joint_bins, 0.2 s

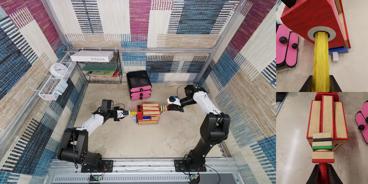R joints -1 104 89 -78 -50 -97, 332 -186 177, -2 77 -64, 100 6 4, 17. L joints -10 85 46 -11 41 75, 328 130 111, 35 -74 -57, -88 -5 -47, 25. Camera -105 47 911, 63 -1 -78, -1 -100 1

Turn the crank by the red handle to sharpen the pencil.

129 146 150 126 128 129 1 128 128 128 128 128 128 0
